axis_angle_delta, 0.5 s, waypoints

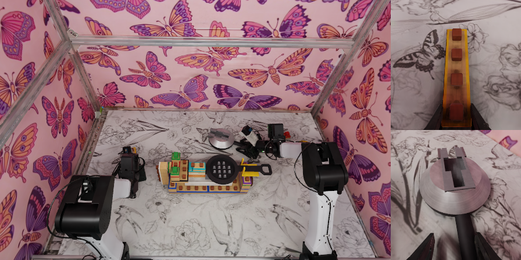R 506 -152 20, 44 71 -55, 87 -50 4, 50. L 374 327 15, 68 18 -71, 25 -97 0, 31. Camera -116 71 879, 64 -1 -77, 0 -100 1

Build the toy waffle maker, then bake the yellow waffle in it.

right position: 1.2 0.5 -0.7; rotation: -0.11 0.31 0.95 6.2; gripper: 5.0
left position: 0.0 0.0 0.0; rotation: 0.14 -0.23 0.96 0.1; gripper: 1.7
